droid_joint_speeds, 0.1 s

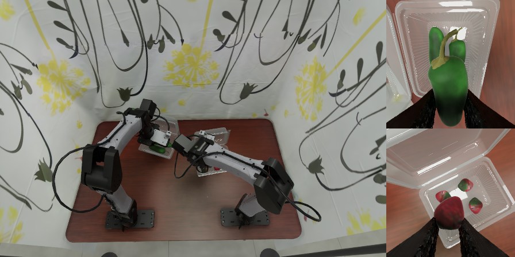R joints 52 83 61 -58 28 69, 231 -76 129, 46 -18 -87, -34 -94 1, 27. L joints -14 96 73 -57 1 95, 328 156 106, 16 -7 -98, -93 33 -17, 32. Camera -176 -32 969, 55 0 -84, -2 -100 -1

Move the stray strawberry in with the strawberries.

[-0.15, -0.16, -0.22, 0.10, -0.04, -0.10, 0.76, 0.01, -0.03, 0.00, -0.01, 0.02, 0.01, 0.71]
